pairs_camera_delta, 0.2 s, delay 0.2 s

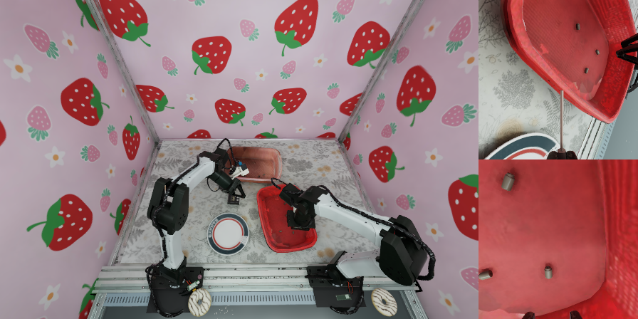R 239 282 804, 4 64 77, 99 5 -9, 22. L 14 156 834, 71 63 31, 45 -7 -89, 4. Camera 878, 0 -63 -77

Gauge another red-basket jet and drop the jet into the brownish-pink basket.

R: position x=-4 y=+9 z=+0 rotation rx=-0.1 ry=-4.0 rz=-1.7 grip=+1 | L: position x=+0 y=+0 z=+0 grip=-4
